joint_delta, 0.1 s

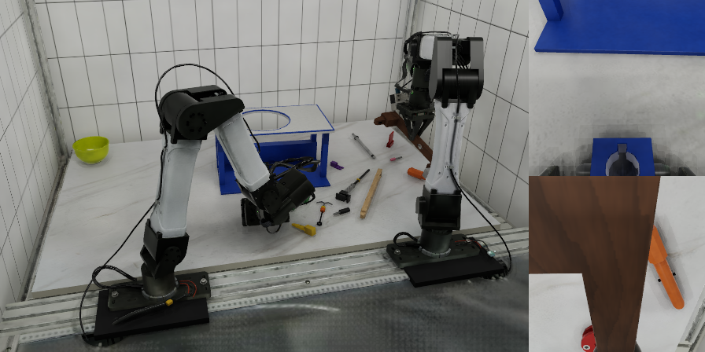R joints -17 101 91 -79 0 -25, 308 -400 147, 0 0 -100, 14 -99 0, 12. L joints -70 105 37 7 -54 -53, 234 45 19, 86 -1 -52, -2 -100 -2, 66. Camera -759 259 685, 85 -19 -49, -22 -98 0

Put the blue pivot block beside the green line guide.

R500500500500500500488 L473468507433481448501
